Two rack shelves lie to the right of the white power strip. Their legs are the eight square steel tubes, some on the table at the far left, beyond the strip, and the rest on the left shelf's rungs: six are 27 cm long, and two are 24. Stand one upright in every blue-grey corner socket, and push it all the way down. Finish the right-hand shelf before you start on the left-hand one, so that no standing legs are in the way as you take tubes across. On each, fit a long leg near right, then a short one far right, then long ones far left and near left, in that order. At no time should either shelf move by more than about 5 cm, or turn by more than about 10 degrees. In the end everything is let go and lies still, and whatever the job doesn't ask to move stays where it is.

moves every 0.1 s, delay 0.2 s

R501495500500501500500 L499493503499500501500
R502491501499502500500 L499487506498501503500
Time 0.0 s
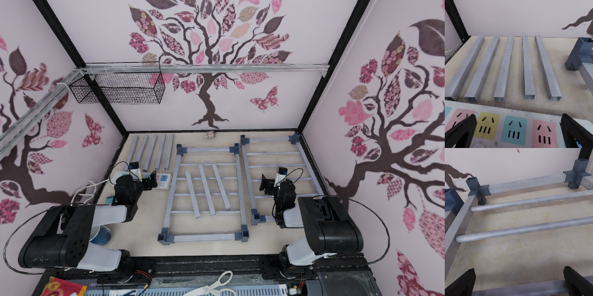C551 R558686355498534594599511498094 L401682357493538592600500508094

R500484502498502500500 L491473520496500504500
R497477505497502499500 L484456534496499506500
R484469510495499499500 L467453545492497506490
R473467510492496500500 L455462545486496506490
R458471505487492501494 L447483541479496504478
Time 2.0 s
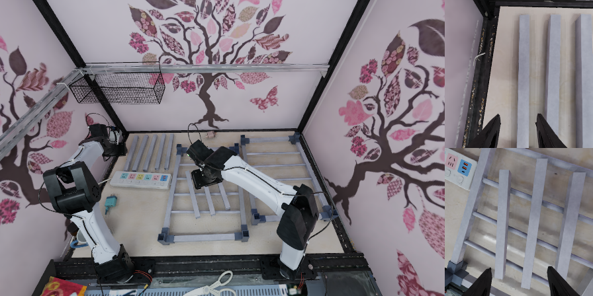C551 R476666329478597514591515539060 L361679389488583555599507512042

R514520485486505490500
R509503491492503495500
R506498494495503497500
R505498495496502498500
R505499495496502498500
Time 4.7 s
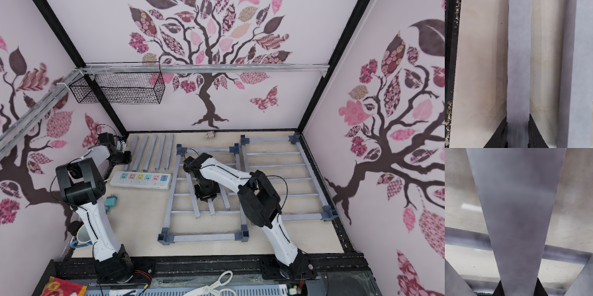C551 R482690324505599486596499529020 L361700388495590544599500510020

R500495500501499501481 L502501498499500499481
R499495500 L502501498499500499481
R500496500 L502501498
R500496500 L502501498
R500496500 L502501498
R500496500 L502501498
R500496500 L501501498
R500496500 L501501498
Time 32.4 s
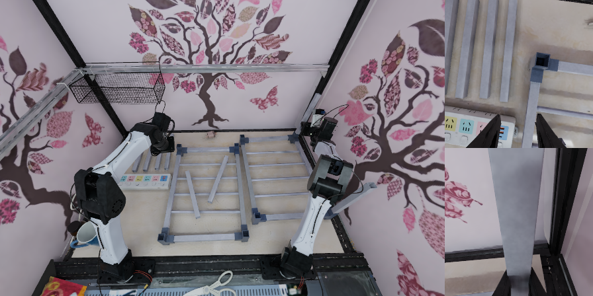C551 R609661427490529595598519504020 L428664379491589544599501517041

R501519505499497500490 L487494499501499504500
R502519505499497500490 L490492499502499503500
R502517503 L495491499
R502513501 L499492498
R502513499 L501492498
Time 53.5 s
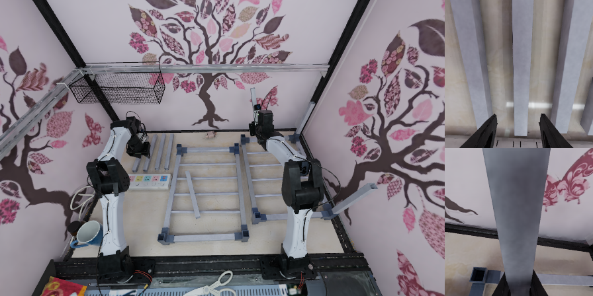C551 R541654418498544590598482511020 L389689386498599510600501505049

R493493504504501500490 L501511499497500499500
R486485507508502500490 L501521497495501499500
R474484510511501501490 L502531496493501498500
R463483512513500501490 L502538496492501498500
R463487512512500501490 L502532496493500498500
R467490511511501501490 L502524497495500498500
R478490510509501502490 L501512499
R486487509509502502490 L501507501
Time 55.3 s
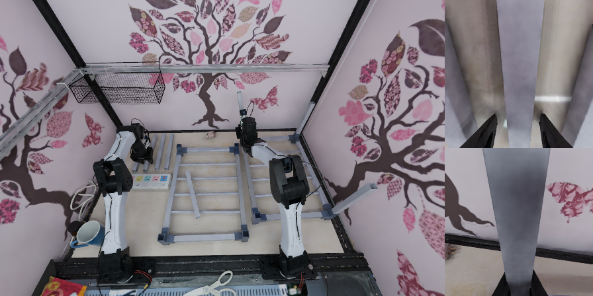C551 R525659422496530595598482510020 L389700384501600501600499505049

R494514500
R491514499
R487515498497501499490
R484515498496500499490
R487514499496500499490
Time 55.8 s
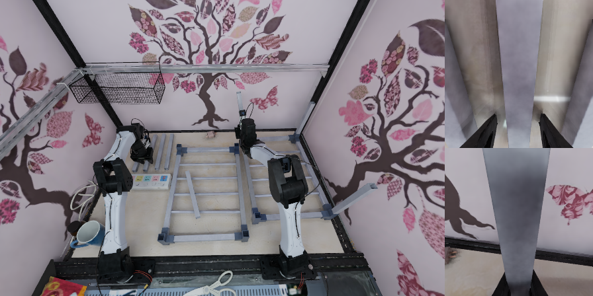C551 R524660422497528596598482508020 L389700384501600501600499505049

R491514499496500499490
R493514499495500500490
R493514499495499500490
R492514499495499500490
R492514499495499500490
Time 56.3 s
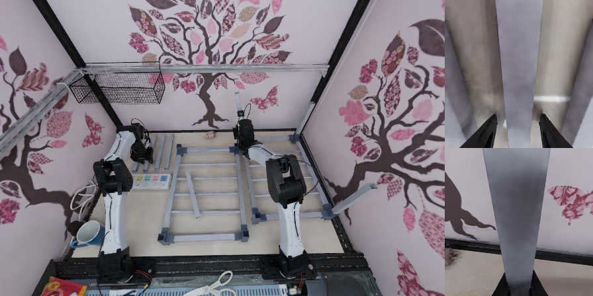C551 R522660422498527596598482507020 L389700384501600501600499505049

R493514499495499499490
R495513498496499499490
R495506498497499500490
R496506498
R496506498
R496506498
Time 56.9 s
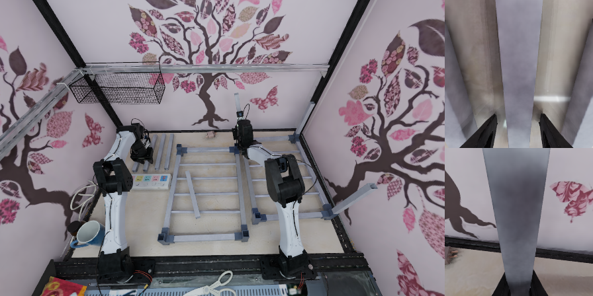C551 R522661423499529596598481507020 L389700384501600501600499505049

R496506498
R496506498
R496506498
R497505498
R497505498
R497505498
R497505498
R497505498
R497505498
R497505498
R497505498
R498505498
R498505498
R498505498
R498505498
R498505498
R497506503
R497507507
R497507508
R498507509
R499507507502499502490
R500507506504498504490
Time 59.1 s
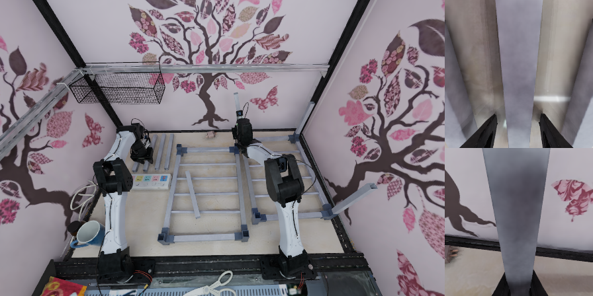C551 R521662423500532595598481507020 L389700384501600501600499505049

R503507503507498507490
R506507501510498510490
R510507498512498513490
R513507496512498514490
R514508495511497514490
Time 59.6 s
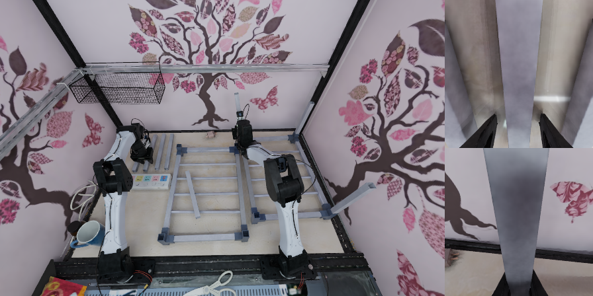C551 R522661423499525597599485505020 L389700384501600501600499505049

R514509495511497513490
R514510496508498509490
R514507499507500506490
R513504501506501503490
R512508502505500500490
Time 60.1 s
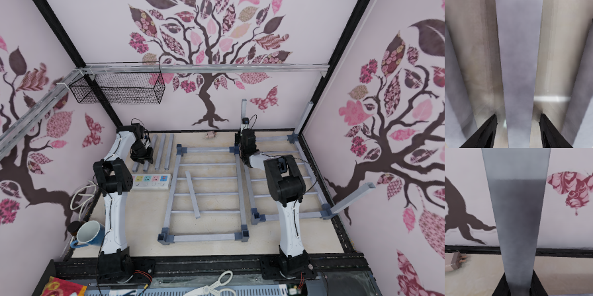C551 R524666420493516598600500507020 L389700384501600501600499505049

R511508503504500499490
R511508503503500499490
R511508503
R511508503
R511508503
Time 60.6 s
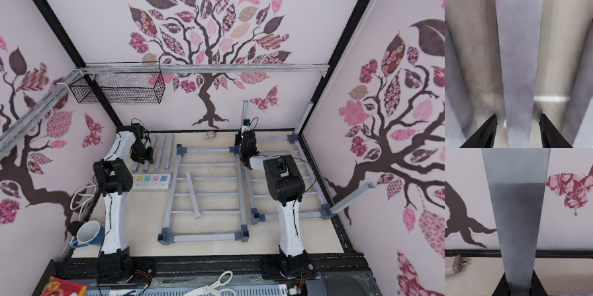C551 R524666420493513599600501507020 L389700384501600501600499505049

R511508503
R511508503
R511508503
R511508503
R511508503
R511508503
R511508503
R511508503
R509503502501500499539 L500500500500500500460
R506499501501500499539 L500500500500500500460
R507494501501501499530 L500500500500500500469
R517467505509504499500 L500500500500500500481
R520442504513501499500 L500500500500500500481
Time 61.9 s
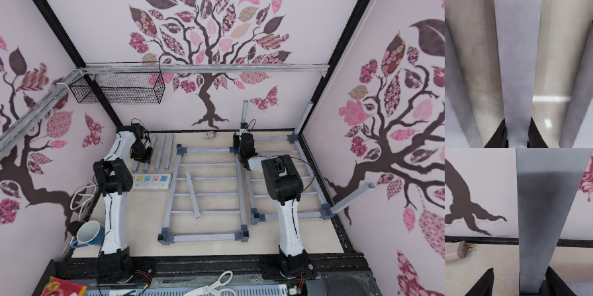C551 R519676417488524596599503512057 L389700384501600501600499505020

R516431499514496498500 L500500500500500500481
R520422483512490497500
R524411469513486497500
R557419469513493498500
R589428478514502498500
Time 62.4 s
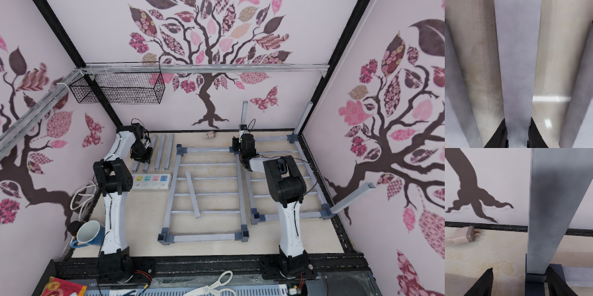C551 R518676409477534591597505522057 L389700384501600501600499505020

R619437496516513498500
R627443505517518497500
R620435509520518496500
R615426509524518494500
R614420507526518493500
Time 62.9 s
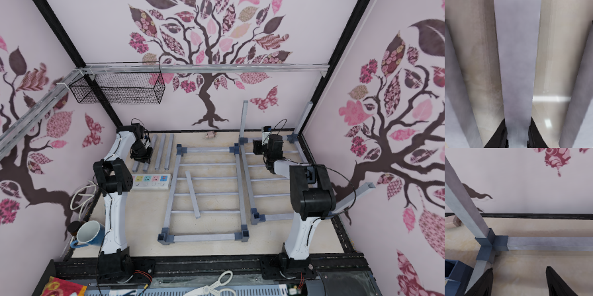C551 R553673403483539590598512513057 L389700384501600501600499505020

R614416506528519491500
R607418505528518489500
R598422505527517488500
R575434506525513487500
R559446506523511487500
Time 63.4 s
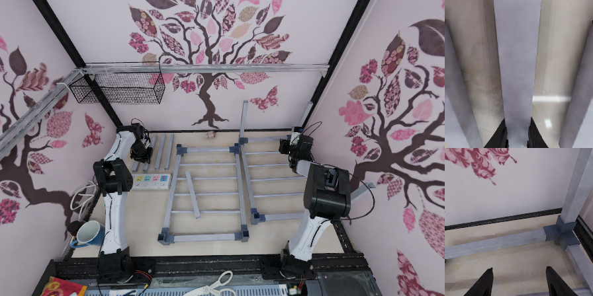C551 R587669401500536593599514494057 L389700384501600501600499505020

R543447507522508486500
R537442507522507486500
R535436506522507486500
R534435506522507486500
R534436505521507486500
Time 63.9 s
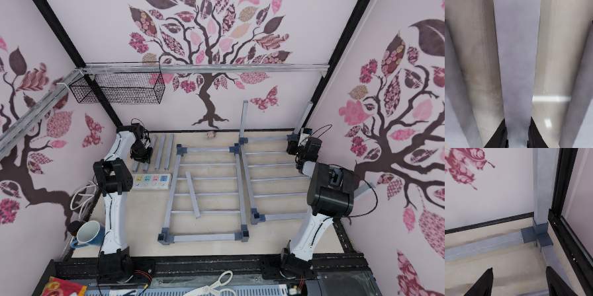C551 R592672402502535594599515492057 L389700384501600501600499505020

R535436505521507486500
R532438506521507486500
R523443506519505487500
R511451506516503490500
R504461504513501492500
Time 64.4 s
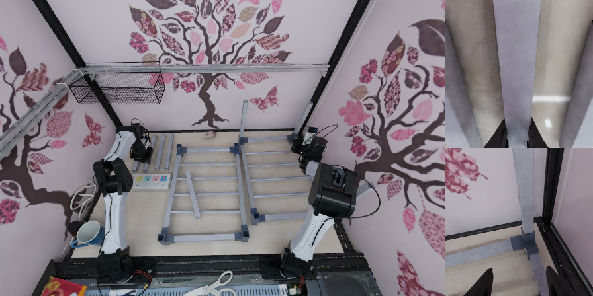C551 R600666402509528596599510488057 L389700384501600501600499505020

R501469503510501495500
R500478502508500497500
R500489501504500499500
R500497500
hold
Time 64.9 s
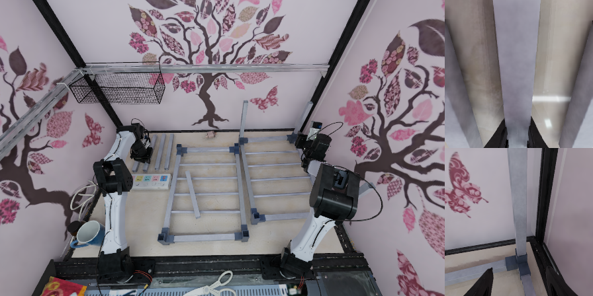C551 R602656403511516598599505488057 L389700384501600501600499505020

hold
R500502500
R500502500
R500502500
R500502500
R500502500
R500502500
R500502500
R500502500
R500503500 L500491502502500501490
R500503500 L500482504504500501490
R500503500 L499470505507500501490
R500502500 L499459507510500502490
L499435516518500503490
L500412526525500504490
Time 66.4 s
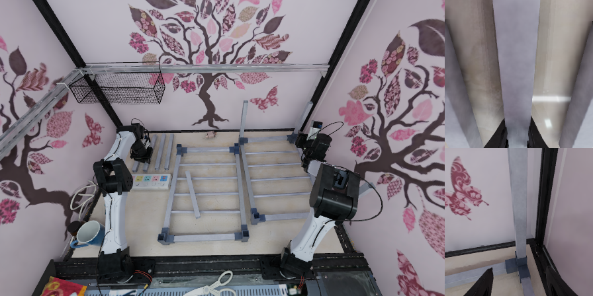C551 R602656403511516598599505488057 L389700384501600501600499505020

L519402519527503503490
L539403509526506501490
L568419487521511497490
L586435477518514494490
L595450472517517491490
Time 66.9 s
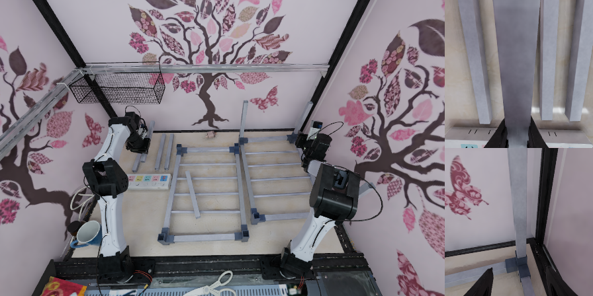C551 R602656403511517598599505488057 L398675385498598521600502498020

L597457473518517489490
L596459472520518486490
L596457471521519483490
L597454469524520480490
L598453468525521478490
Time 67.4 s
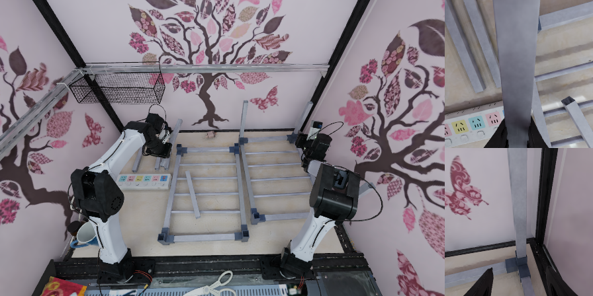C551 R602656403511517598599505488057 L436665367513595528596496471020

L598455464525523475490
L599455463525524473490
L598455459525525470490
L599454455525526468490
L597452450525527465490
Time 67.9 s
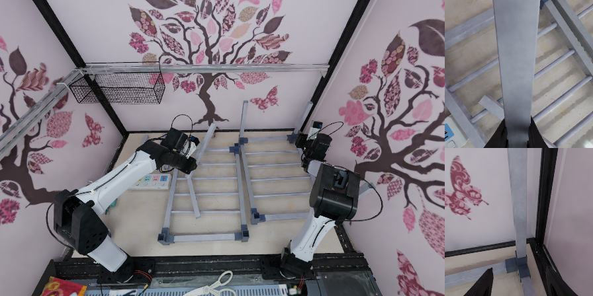C551 R602656403511517598599505488057 L472659347542584536579486440020

L596449446525527463490
L591445441524527460490
L588439437524526457490
L578443430521526458490
L570446426518525459490
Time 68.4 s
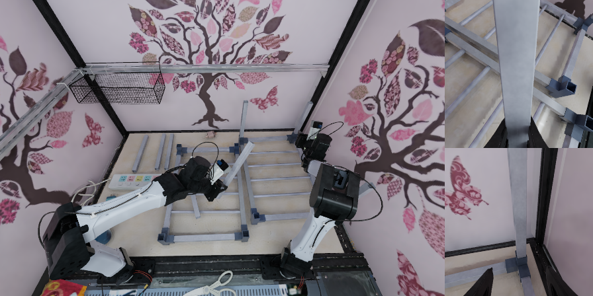C551 R602656403511517598599505488057 L506659321574562527547481414020

L555462432512522466490
L544479440508518473490
L530495460504513482490
L519504474501508488490
L512491488501505488490
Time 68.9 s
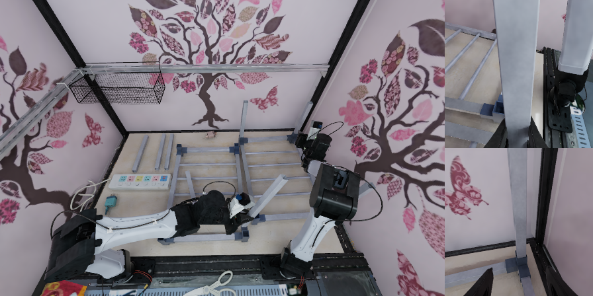C551 R602656403511517598599505488057 L526662294591541509517482403020

L510478494502503487490
L508471497503503486490
L508473496503503487490
L507475496502503488490
L506476496502503489490
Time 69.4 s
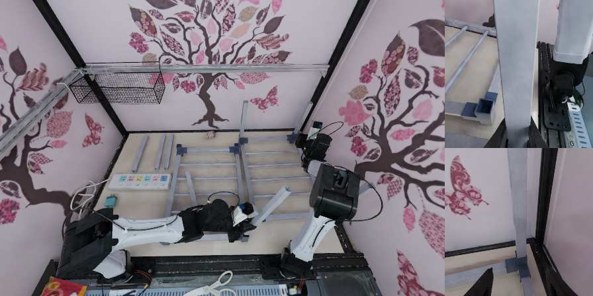C551 R602656403511517598599505488057 L527666292591541507516482403020

L506477496502503490490
L505479497502502491490
L504482498502501493490
L502486499501500495490
L501490500501500496490
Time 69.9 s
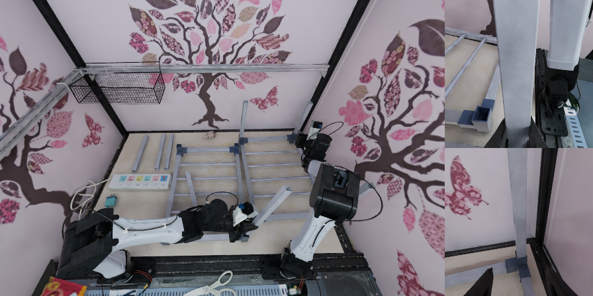C551 R602656403511517598599505488057 L528662291594535505512482402020

L500493501
L499494501
L499496501
L499497501
L499498501
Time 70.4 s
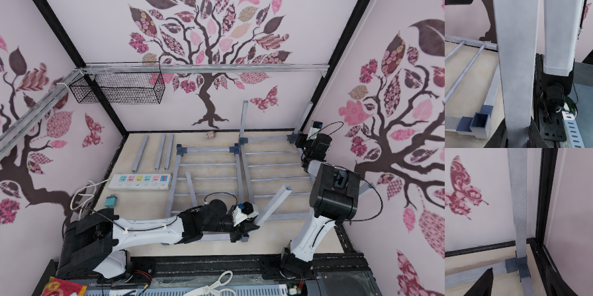C551 R602656403511517598599505488057 L529660291595532505511482402020

hold
hold
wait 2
L506490509501501495490
L512479518502502489490
L517483529502501487490
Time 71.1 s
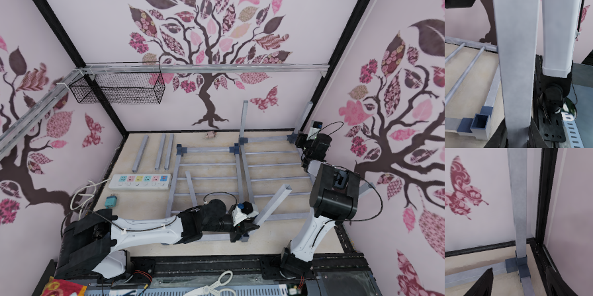C551 R602656403511517598599505488057 L529659291595531505511482402020

L521492540502499488490
L520506536500499492490
L517514528499499496490
L512512516500500497490
L511508509501501497490
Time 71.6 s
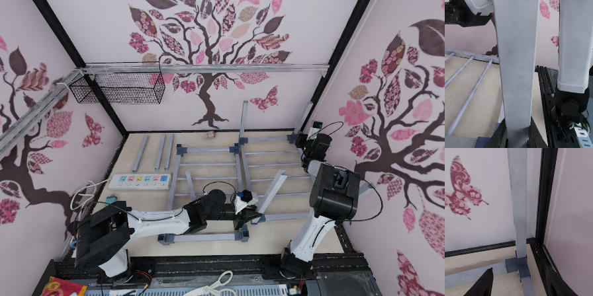C551 R602656403511517598599505488057 L533659302598521507511481402020

L509508506501501497490
L508513506
L506518506
L505523506
L503523505
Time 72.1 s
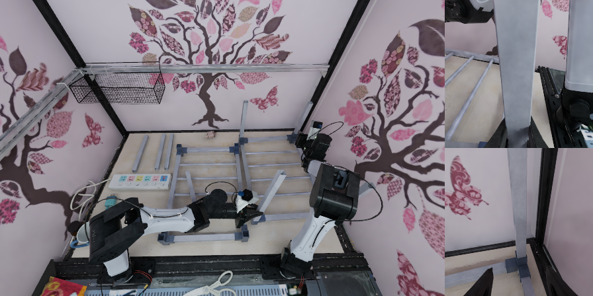C551 R602656403511517598599505488057 L534662303598518506509482402020

L502524505
L501522505
L501520506
L501517510
L501517513
